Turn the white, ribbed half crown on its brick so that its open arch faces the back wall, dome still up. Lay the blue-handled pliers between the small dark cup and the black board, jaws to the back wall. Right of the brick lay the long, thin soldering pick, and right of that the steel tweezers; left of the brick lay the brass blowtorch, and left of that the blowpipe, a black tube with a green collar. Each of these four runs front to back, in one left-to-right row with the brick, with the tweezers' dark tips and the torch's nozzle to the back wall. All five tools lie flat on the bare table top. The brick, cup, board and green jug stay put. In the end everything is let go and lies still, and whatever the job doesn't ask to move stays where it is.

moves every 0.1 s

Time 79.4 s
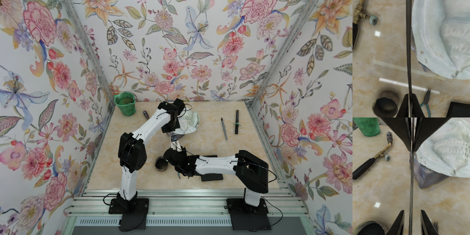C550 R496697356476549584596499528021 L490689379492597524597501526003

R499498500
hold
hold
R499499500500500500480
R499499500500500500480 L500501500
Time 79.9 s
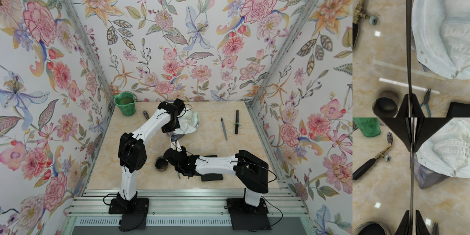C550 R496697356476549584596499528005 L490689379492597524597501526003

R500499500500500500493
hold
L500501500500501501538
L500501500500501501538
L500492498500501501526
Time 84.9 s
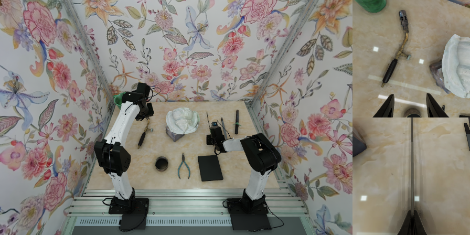C550 R562726391499571570600500501002 L456668392496591542596491528040

R500499500499500500526
R504496490495500498519
R508493480490501496500
R521470491494503497500
R533447505499505499500
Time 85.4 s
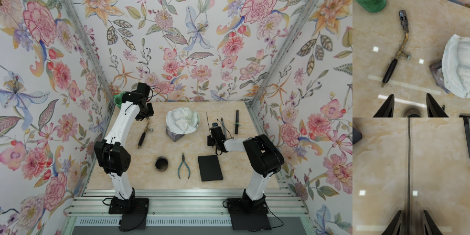C550 R564724387501576566600499501027 L456668392496591542596491528040

R550443525504509501525
R567449538505513501525
R575471536503513500513
R576486531500512499500
R575499527499510498500
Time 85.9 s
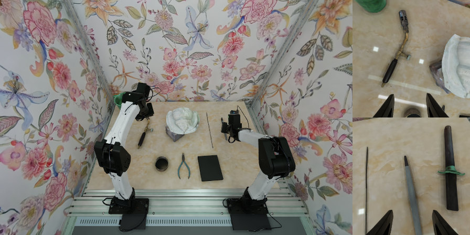C550 R591710402513570570598502480052 L456668392496591542596491528040

R574505526499510498500
R556510519499507499500
R539512514499504499500
R519505509
R507497508
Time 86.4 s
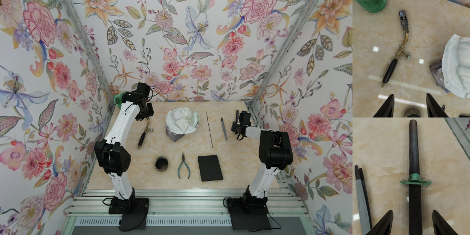C550 R609717405520574565595501470052 L456668392496591542596491528040

R504490508503499499500
R504488509503499499500
R505489508503500499500
R505489507503500499500
R504492505
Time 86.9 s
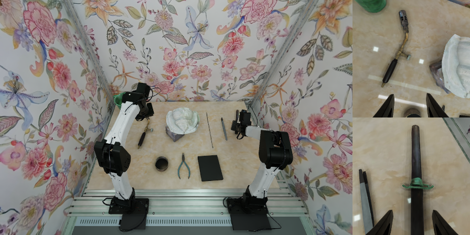C550 R609715407519572566596501471052 L456668392496591542596491528040

R503495502
R503497501
R503498501
R502498500
hold
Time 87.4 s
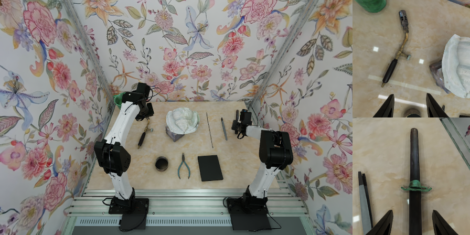C550 R610715408520572567596501471052 L456668392496591542596491528040

hold
hold
R502505506502500499500
R505511512503500499500
R507523514
R507534512499500500500
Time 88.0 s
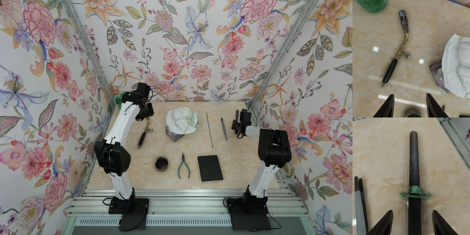C550 R611718410521570568596500471052 L456668392496591542596491528040

R505532506
R502524504498500500500
R500512504500500500487
R500507503500500500487
R500506502500500500492
